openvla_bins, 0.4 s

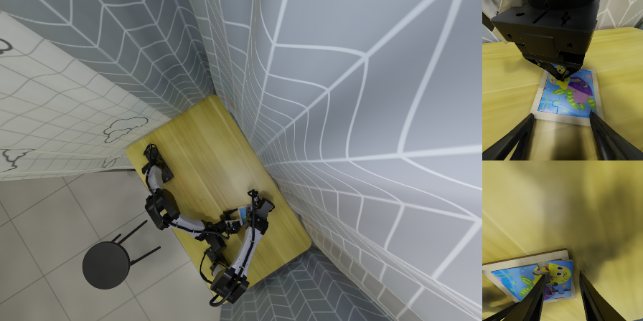R 79 273 1051, 6 6 100, 100 -6 -5, 44. L -13 303 1050, 79 -28 55, 36 93 -3, 77. Camera 1078, 0 -4 -100

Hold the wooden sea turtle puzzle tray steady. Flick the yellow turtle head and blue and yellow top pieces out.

127 130 132 125 128 128 59 128 128 128 128 128 128 214
